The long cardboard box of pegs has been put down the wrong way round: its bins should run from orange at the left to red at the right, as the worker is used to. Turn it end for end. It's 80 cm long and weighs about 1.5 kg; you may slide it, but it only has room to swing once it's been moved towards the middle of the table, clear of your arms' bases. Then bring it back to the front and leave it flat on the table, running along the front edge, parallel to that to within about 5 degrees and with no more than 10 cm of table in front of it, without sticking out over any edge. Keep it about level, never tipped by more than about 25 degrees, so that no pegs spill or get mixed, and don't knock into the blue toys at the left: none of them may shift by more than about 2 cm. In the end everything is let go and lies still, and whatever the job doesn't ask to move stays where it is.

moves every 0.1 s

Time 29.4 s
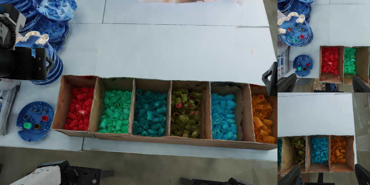C568 R579605302503587550600501493094 L429605315505587549600499491094

R491506499500500500495
R482512498499500500495
R464522495499501500489
R452523493502503500491
R446523490504505499487
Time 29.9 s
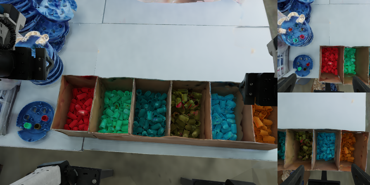C568 R565615299500590544600501499080 L429605315505587549600499491094

R449521491505508499491
R451522494505511500487
R452524496505512500491
R451525497505513501487
R451526498505513501491
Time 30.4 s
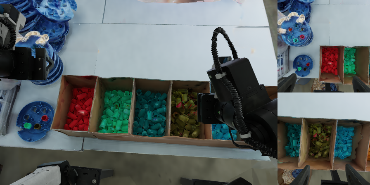C568 R543626294501591542600498502062 L429605315505587549600499491094

R452530502505513501485
R452537504503513501489
R457541509503512501494
R461542514504511502500
R474535517504510502500
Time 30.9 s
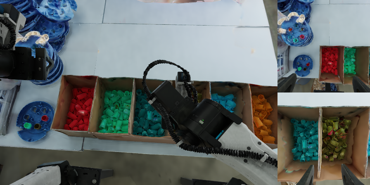C568 R523643293505591540600496496048 L429605315505587549600499491094

R483526518505508503500
R491512514505506502500
R496504510505504501500
R500501506503503500500
R502501504502503499500
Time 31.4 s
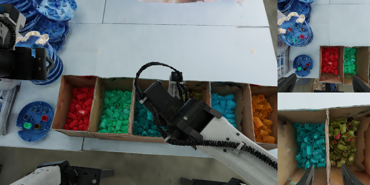C568 R518649297504590542600500491048 L429605315505587549600499491094

R503502502502503498500
R503502502502503498500
R503502501
R502502500
hold
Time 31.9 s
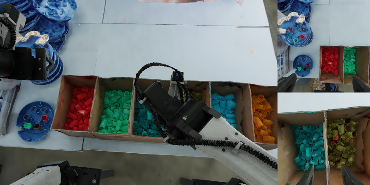C568 R519649297506590544599499488048 L429605315505587549600499491094

hold
hold
hold
hold
R499515502496499501500
R498530504492499501500
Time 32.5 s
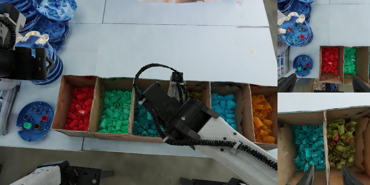C568 R518652297507590543599498488048 L429605315505587549600499491094

R498529504492499501500
R497531507490498503494
R496531511491498505494
R496530511491498505500
R496530509492497504491
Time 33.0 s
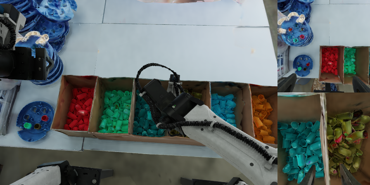C568 R520665300509594533599495486041 L429605315505587549600499491094

R494526508494497505491
R494516506496497505484
R496509504497497504488
R496502502498497504493
R497500501498498503500
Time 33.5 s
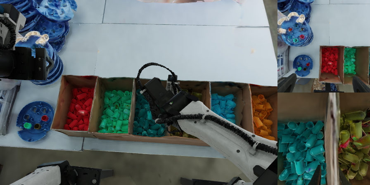C568 R518670302507595531599497488023 L429605315505587549600499491094

R498501500498498503500
R499501499498498502500
R499500499498499502484
R499498498498499501484
R499497498499499501485
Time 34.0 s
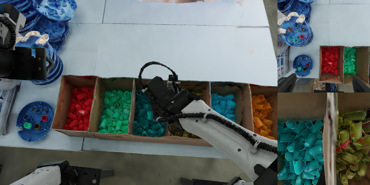C568 R519671302506595529599497489006 L429605315505587549600499491094

R496496499500500502494
R496495499500500502495
R496494499500500502495
R496489499500500502495
R496484499
R496474499
R496464500
R496456499
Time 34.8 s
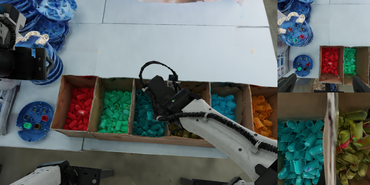C568 R519670301505596526599498490006 L429605315505587549600499491094

R496450501
R497452506506501501495
R497456511509501501495
R497460514511501501495
R497461514511501502495
